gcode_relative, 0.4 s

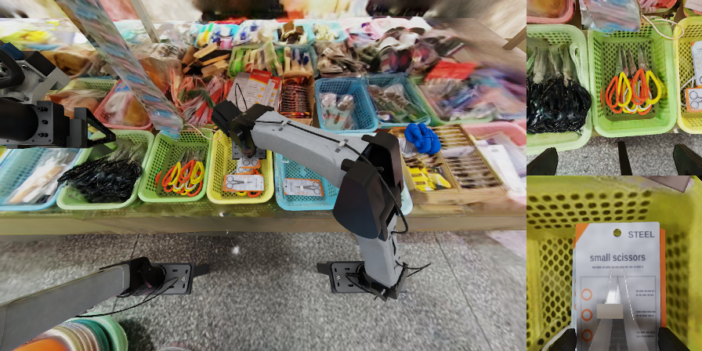R 390 36 112, 43 3 -90, 1 -100 -2, 64. L 277 353 328, 47 -2 -88, -2 -100 2, 92. Camera 54 -11 575, 46 0 -89, -1 -100 -1

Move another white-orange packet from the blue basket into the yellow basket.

T1 G91 G1 X1.0 Y9.4 Z-16.2 A-0.3 B0.7 C0.1 S56.1
